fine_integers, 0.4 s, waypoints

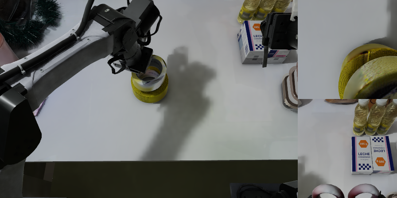R 360 -299 268, 75 -5 -66, -6 -100 1, 60. L 384 24 100, 26 -10 -96, -40 -92 -1, 18. Camera 9 -7 699, 41 0 -91, -5 -100 -2
35960,-29948,26753,28280,-739,12875,6001,38359,2374,10011,29982,-6260,4340,1806

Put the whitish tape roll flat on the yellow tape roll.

35951,-29911,26751,28272,-810,12935,1942,38549,2164,8811,30022,-6078,4490,0
